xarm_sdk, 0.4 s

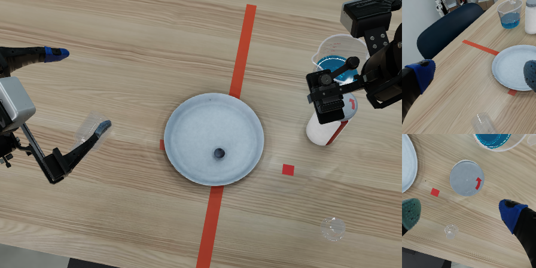R 342 -167 171, 26 6 -96, 39 -92 4, 82. L 272 175 215, 70 -68 -20, -70 -63 -33, 92. Camera 57 -6 656, 38 6 -92, 15 -99 0
right.set_servo_cartesian([341.9, -167.0, 170.9, 177.3, -15.1, 23.5])
right.set_gripper_position(758)
left.set_servo_cartesian([272.3, 175.2, 214.7, -121.0, -67.1, -105.0])
left.set_gripper_position(850)

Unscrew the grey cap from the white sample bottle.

right.set_servo_cartesian([352.1, -165.5, 160.5, 178.7, -7.4, 20.9])
right.set_gripper_position(757)
